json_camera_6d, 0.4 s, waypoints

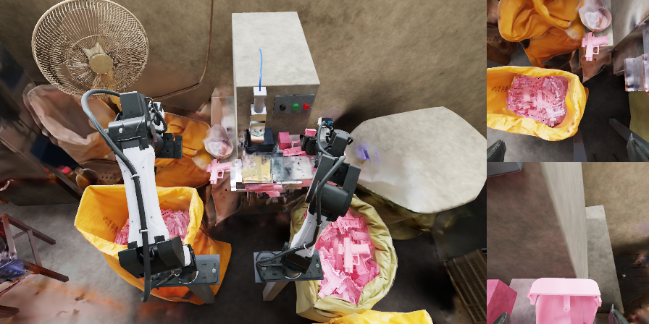R 266 -99 1040, -21 -53 82, 97 0 25, 70. L -236 -36 755, -4 7 100, 100 0 4, 92. Camera 888, 1 -55 -84
{"right": {"position": [0.266, -0.099, 1.040], "rotation": [0.133, -0.850, -0.509, 0.968, 0.002, 0.250], "gripper": 0.070}, "left": {"position": [-0.236, -0.036, 0.755], "rotation": [-0.003, -0.998, 0.070, 0.999, 0.000, 0.040], "gripper": 0.092}}

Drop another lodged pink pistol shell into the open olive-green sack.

{"right": {"position": [0.264, -0.104, 1.053], "rotation": [0.140, -0.853, -0.503, 0.968, 0.011, 0.251], "gripper": 0.070}, "left": {"position": [-0.236, -0.037, 0.755], "rotation": [-0.003, -0.998, 0.069, 0.999, 0.000, 0.040], "gripper": 0.092}}
